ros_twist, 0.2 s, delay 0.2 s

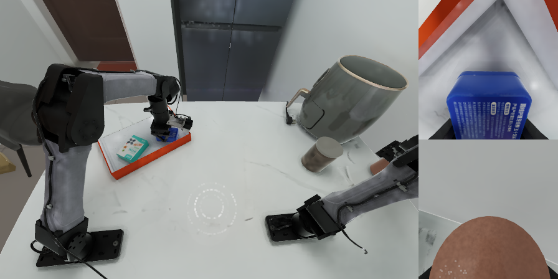R 155 -720 86, 27 -72 -64, -94 -35 0, 77. L 380 113 20, -1 1 -100, -99 16 1, 57. Camera -65 -4 568, 59 -9 -80, -9 -99 4

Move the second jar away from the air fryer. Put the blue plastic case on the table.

right_twist: {linear: {x: -0.005, y: 0.013, z: 0.063}, angular: {x: 0.00, y: 0.00, z: 0.00}}
right_gripper: {position: 0.075}
left_twist: {linear: {x: -0.004, y: 0.002, z: 0.107}, angular: {x: 0.00, y: 0.01, z: 0.02}}
left_gripper: {position: 0.054}
